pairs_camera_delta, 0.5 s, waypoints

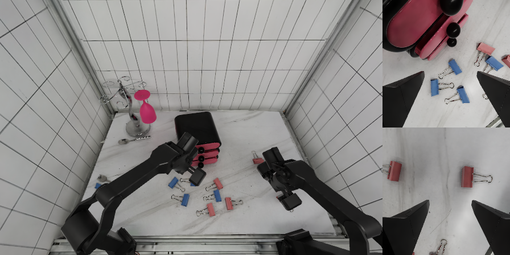R 353 255 718, 22 48 85, 41 74 -53, 69. L -16 176 720, 23 36 90, 78 48 -40, 86. Camera 802, 0 -64 -77

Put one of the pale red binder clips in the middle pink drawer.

R: position x=+0 y=+0 z=+0 rotation rx=+0.0 ry=+0.1 rz=+0.0 grip=-1 | L: position x=+69 y=+72 z=-24 rotation rx=-6.7 ry=+4.5 rz=+16.2
